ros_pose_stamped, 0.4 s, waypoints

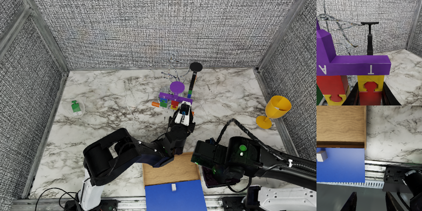R 66 -143 157, 0 1 -100, 10 -100 -1, 42. L 351 -74 172, 95 -30 -1, -30 -95 0, 30. Camera -92 49 844, 57 -1 -82, -2 -100 0
right_pose: {position: {x: 0.0662, y: -0.1426, z: 0.1567}, orientation: {x: -0.999, y: -0.049, z: 0.002, w: 0.007}}
right_gripper: {position: 0.0416}
left_pose: {position: {x: 0.3515, y: -0.0745, z: 0.1715}, orientation: {x: 0.703, y: -0.110, z: 0.694, w: 0.107}}
left_gripper: {position: 0.0298}

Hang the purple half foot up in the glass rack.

right_pose: {position: {x: 0.0662, y: -0.1427, z: 0.1566}, orientation: {x: -0.999, y: -0.050, z: 0.002, w: 0.007}}
right_gripper: {position: 0.0425}
left_pose: {position: {x: 0.3692, y: -0.0723, z: 0.1661}, orientation: {x: 0.709, y: -0.118, z: 0.686, w: 0.112}}
left_gripper: {position: 0.0000}
